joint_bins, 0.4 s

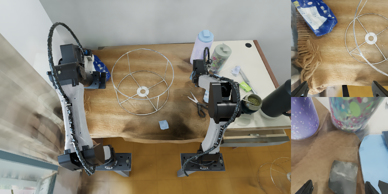R joints 1 114 68 -7 24 27, 480 -290 47, 56 -40 -72, -57 -82 1, 75. L joints 12 77 99 -83 7 12, 278 270 311, 49 -2 -87, -2 -100 0, 93. Camera -127 36 914, 48 2 -88, 1 -100 -2

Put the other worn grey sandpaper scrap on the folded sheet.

128 138 128 128 128 128 207 128 128 128 128 128 128 255
